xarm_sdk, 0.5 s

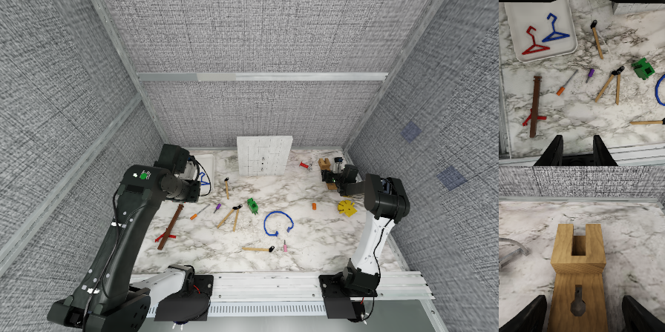R 549 -401 19, 87 3 -49, 3 -100 0, 74. L 245 266 283, 40 -4 -91, -10 -100 0, 31. Camera -57 67 796, 64 0 -77, 0 -100 0
right.set_servo_cartesian([548.7, -401.3, 18.9, 179.6, -61.0, 2.3])
right.set_gripper_position(678)
left.set_servo_cartesian([245.3, 265.5, 282.8, -179.9, -23.8, -5.6])
left.set_gripper_position(281)

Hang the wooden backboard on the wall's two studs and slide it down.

right.set_servo_cartesian([561.9, -397.4, 12.9, 180.2, -60.5, 1.8])
right.set_gripper_position(683)
left.set_servo_cartesian([245.3, 265.5, 282.7, -179.9, -23.8, -5.5])
left.set_gripper_position(278)
